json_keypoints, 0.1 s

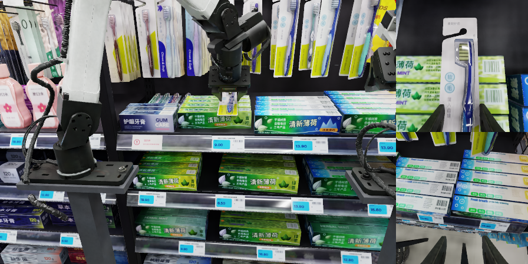R 158 -282 129, 76 9 -65, 11 -99 -1, 42. L 321 21 62, 58 1 -82, 1 -100 -1, 42. Camera -427 1 281, 91 14 -40, 13 -99 -5
{"right": {"points": [66.9, -292.7, 206.5, 154.3, -251.1, 129.2, 161.3, -312.4, 128.7]}, "left": {"points": [251.8, 19.4, 159.6, 321.4, -9.8, 61.3, 320.6, 52.0, 61.8]}}

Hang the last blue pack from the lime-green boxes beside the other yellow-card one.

{"right": {"points": [66.7, -292.7, 206.4, 154.1, -251.1, 129.1, 161.0, -312.4, 128.6]}, "left": {"points": [251.5, 18.4, 159.9, 319.3, -7.1, 60.6, 319.0, 45.8, 60.9]}}
